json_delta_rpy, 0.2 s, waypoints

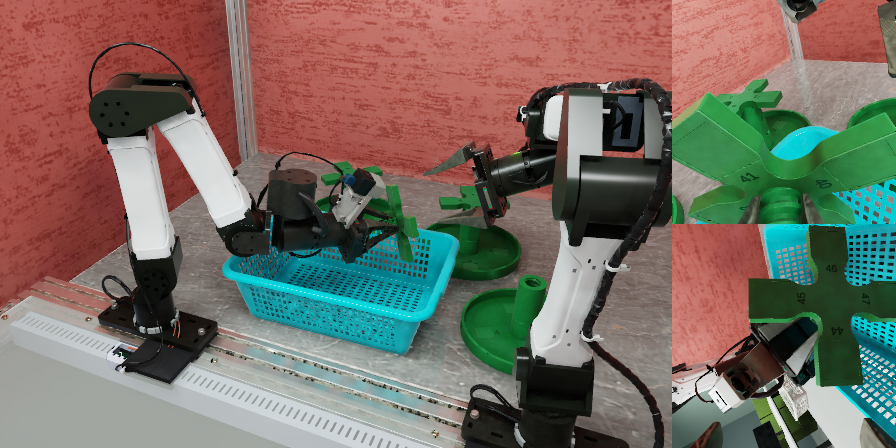R 219 -99 231, -10 90 -42, -16 -43 -89, 76. L 232 -13 153, 71 -69 -13, -70 -67 -27, 23. Camera -559 -265 618, 80 35 -49, 40 -92 -1

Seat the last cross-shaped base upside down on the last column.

{"right": {"position": {"x": -3.3, "y": 0.8, "z": -7.2}, "rotation": {"roll": -0.5, "pitch": 1.0, "yaw": 0.3}, "grip": 0.79}, "left": {"position": {"x": 0.0, "y": -0.9, "z": 25.4}, "rotation": {"roll": -5.5, "pitch": -1.8, "yaw": 0.7}, "grip": 0.00}}
